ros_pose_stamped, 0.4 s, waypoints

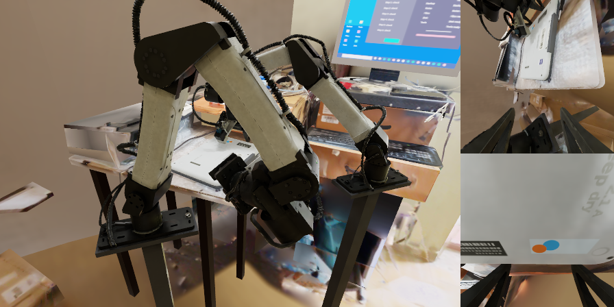R 372 -25 24, 15 -17 -98, 76 64 0, 91. L 8 121 91, 88 7 -46, -37 -49 -79, 68. Camera -446 256 421, 84 -26 -48, -30 -96 0
right_pose: {position: {x: 0.3725, y: -0.0248, z: 0.0242}, orientation: {x: 0.419, y: 0.901, z: -0.045, w: 0.102}}
right_gripper: {position: 0.0910}
left_pose: {position: {x: 0.0078, y: 0.1214, z: 0.0914}, orientation: {x: -0.748, y: 0.413, z: -0.432, w: 0.288}}
left_gripper: {position: 0.0676}

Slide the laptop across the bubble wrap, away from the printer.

right_pose: {position: {x: 0.3421, y: 0.0104, z: 0.0210}, orientation: {x: 0.384, y: 0.923, z: -0.009, w: 0.018}}
right_gripper: {position: 0.0916}
left_pose: {position: {x: 0.0079, y: 0.1212, z: 0.0912}, orientation: {x: -0.748, y: 0.412, z: -0.433, w: 0.288}}
left_gripper: {position: 0.0673}
